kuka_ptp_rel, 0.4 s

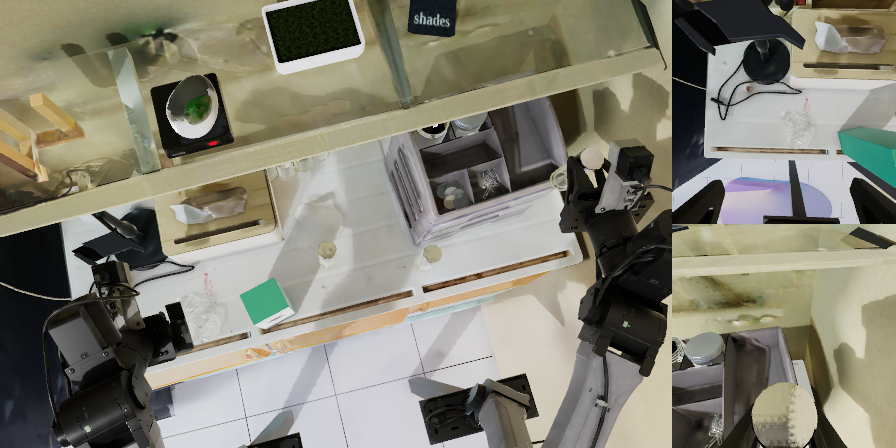R joints -39 66 78 -34 -27 -12, 325 -378 337, 93 -14 -34, -15 -99 0, 31. L joints 13 77 98 -85 5 10, 271 268 260, 45 2 -89, 3 -100 0, 92. Camera 161 15 1096, 21 -5 -98, -24 -97 0

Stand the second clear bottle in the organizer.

R: PTP_REL {A1 4.55, A2 2.85, A3 -5.22, A4 7.88, A5 4.22, A6 2.00}
R: GRIP(19.5)
